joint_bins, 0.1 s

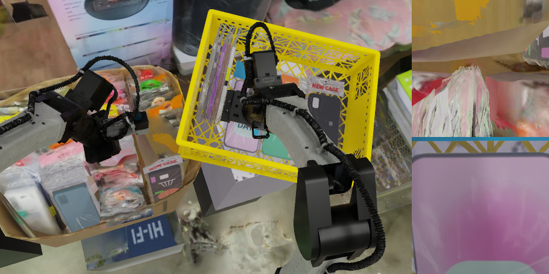R joints 8 108 69 -36 0 22, 389 -252 25, 26 4 -96, -22 -97 -10, 79. L joints -32 122 78 -36 19 41, 326 41 -17, -3 -36 -93, -96 -24 13, 3. Camera 51 -79 928, 30 -8 -95, -3 -100 8

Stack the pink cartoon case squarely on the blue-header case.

128 128 128 128 128 128 249 128 127 126 130 129 130 0
